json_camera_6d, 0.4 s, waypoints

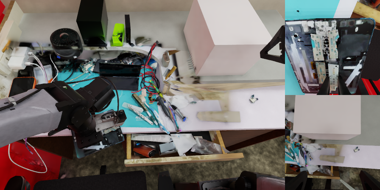R 312 -94 345, -10 -1 100, 99 -6 9, 92. L -161 130 518, -5 47 88, 38 82 -42, 15. Camera 553, 5 -47 -88
{"right": {"position": [0.312, -0.094, 0.345], "rotation": [-0.055, -0.998, -0.014, 0.994, -0.057, 0.095], "gripper": 0.092}, "left": {"position": [-0.161, 0.130, 0.518], "rotation": [0.922, -0.315, 0.226, 0.384, 0.822, -0.421], "gripper": 0.015}}

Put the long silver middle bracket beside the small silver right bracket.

{"right": {"position": [0.312, -0.094, 0.345], "rotation": [-0.055, -0.998, -0.015, 0.994, -0.056, 0.095], "gripper": 0.092}, "left": {"position": [-0.161, 0.130, 0.517], "rotation": [0.922, -0.315, 0.225, 0.384, 0.821, -0.422], "gripper": 0.030}}
